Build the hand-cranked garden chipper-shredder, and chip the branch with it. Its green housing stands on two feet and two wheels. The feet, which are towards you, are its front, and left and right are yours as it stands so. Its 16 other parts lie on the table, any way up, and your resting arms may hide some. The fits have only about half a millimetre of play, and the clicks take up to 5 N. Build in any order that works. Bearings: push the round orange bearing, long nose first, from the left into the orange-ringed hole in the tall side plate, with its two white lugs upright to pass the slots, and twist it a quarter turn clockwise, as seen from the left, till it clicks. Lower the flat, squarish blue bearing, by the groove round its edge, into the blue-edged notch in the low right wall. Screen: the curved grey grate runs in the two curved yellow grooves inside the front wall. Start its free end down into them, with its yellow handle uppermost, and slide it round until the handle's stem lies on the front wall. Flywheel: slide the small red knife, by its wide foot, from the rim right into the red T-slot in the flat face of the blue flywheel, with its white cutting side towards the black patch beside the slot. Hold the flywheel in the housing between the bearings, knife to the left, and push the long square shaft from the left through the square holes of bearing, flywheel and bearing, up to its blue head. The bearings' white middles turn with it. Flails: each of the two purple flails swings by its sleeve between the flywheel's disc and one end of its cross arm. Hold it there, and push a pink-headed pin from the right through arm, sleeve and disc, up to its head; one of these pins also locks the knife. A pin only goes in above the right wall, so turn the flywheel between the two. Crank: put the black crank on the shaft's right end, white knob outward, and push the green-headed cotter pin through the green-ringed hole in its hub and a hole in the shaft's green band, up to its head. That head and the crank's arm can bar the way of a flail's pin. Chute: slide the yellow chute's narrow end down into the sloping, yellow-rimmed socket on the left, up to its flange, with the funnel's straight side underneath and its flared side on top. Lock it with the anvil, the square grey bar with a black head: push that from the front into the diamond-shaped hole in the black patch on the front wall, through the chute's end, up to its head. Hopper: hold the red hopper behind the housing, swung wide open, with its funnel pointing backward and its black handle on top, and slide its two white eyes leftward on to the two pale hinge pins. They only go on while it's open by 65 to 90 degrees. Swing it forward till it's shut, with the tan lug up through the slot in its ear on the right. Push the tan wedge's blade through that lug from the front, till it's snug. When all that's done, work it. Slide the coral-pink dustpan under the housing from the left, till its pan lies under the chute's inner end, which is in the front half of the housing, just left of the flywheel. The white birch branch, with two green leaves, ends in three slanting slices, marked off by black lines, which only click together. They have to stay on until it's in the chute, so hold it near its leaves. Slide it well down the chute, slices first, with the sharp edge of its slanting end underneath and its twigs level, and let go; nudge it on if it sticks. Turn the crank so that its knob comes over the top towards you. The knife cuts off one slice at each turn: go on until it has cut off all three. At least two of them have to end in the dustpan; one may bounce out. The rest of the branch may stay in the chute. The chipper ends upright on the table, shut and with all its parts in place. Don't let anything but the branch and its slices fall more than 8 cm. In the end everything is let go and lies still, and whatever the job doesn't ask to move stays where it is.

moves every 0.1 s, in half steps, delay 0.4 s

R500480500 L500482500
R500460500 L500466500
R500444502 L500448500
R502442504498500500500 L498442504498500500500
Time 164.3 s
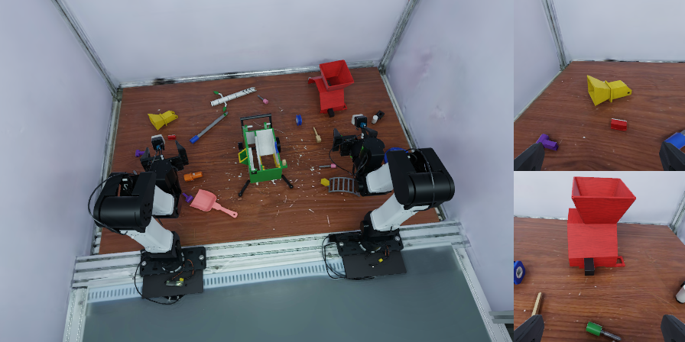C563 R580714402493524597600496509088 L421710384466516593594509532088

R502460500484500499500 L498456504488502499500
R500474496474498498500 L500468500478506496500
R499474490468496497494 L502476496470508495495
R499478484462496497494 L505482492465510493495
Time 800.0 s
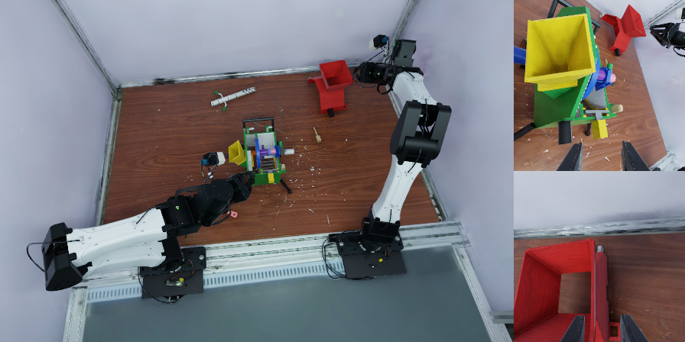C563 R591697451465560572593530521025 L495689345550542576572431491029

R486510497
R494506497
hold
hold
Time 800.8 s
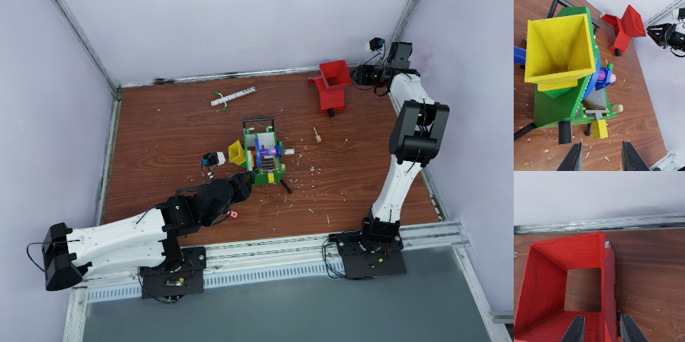C563 R588700450461560570592532523025 L495689345550542576572431491029

R490518521
R488520525
R488512527
R493494530
R496496526
R500494522
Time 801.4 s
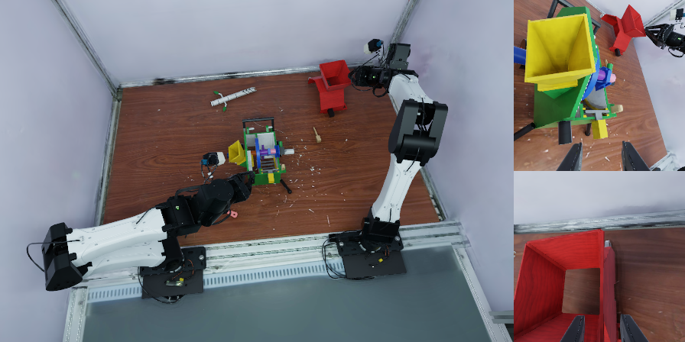C563 R586704451460561568591534523025 L495689345550542576572431491029

R500496520502504496500
R500498520
R500500522
R500502520
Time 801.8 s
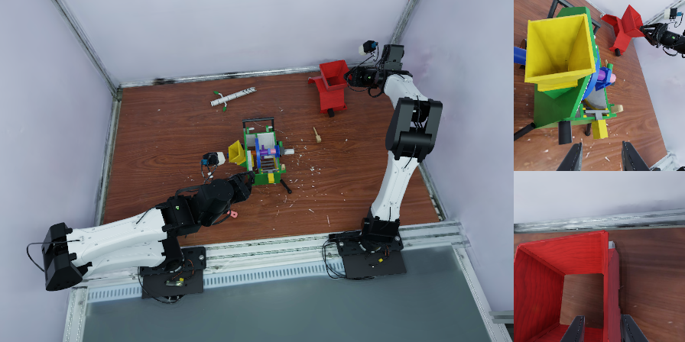C563 R584705454459560569591534524025 L495689345549542576572431491029

R503500516
R505498511
R505498509
R505498507
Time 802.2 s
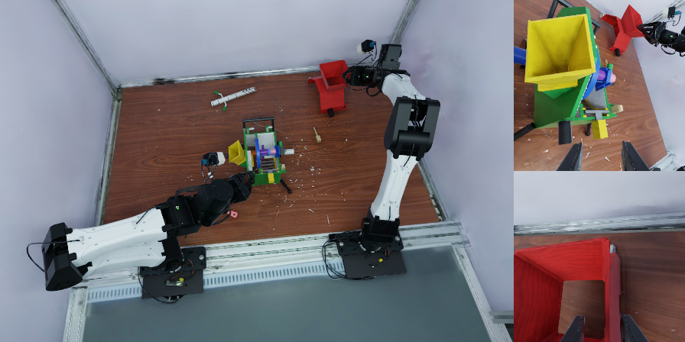C563 R584706455459560569591534524025 L495689345549542576572431491029

R505498507
R505498507
R505498507
R504496504
R502496500
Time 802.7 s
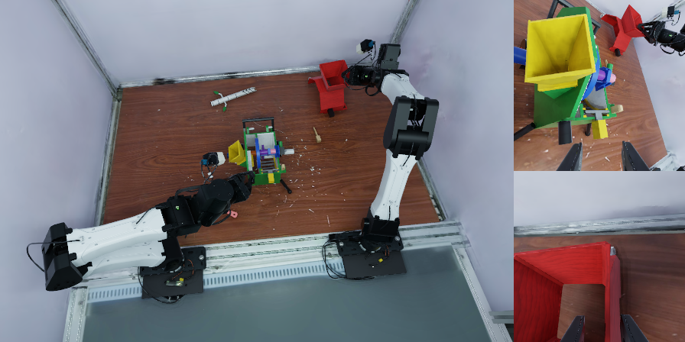C563 R583706456460560569591534524025 L495689345549542576572431491029

R500496498
R500496498
R498496500
R500496500
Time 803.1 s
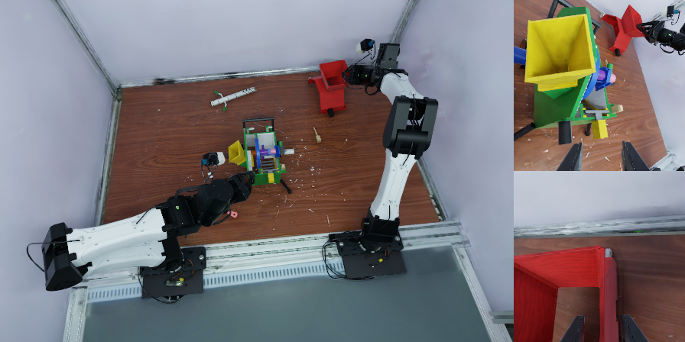C563 R584706457462560570592532523025 L495689345549542576572431491029

R500496500
hold
hold
hold
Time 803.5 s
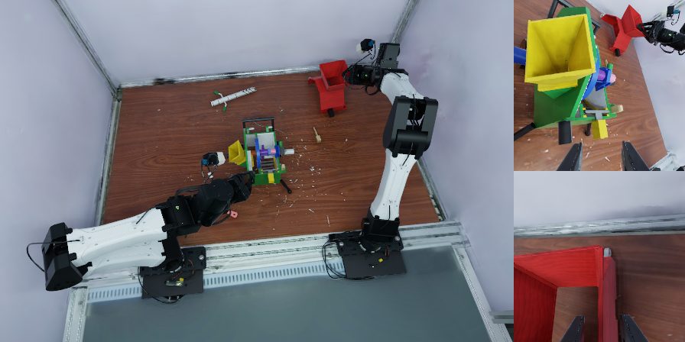C563 R584707457462561570592532523025 L495689345549542576572431491029

hold
R500496500502498500475
R500496500502498500475
R500502498500500500491
R500504498
R500504496
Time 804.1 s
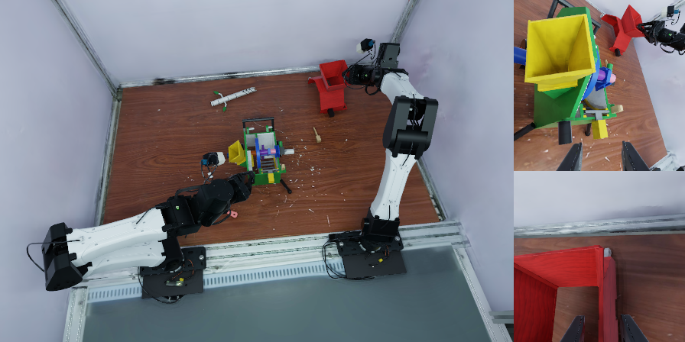C563 R584706457461560570592532523009 L495689345549542576572431491029

R500504498
R500504498
R500504498
R500504498
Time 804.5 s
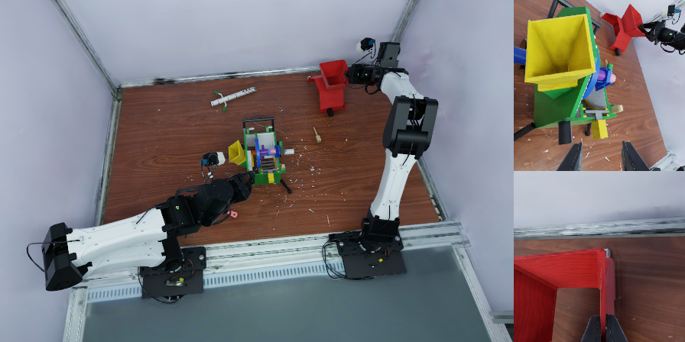C563 R584706458461560570592532523003 L495689345549542576572431491029

R500504498
hold
R500502498
R500504498
R500504498
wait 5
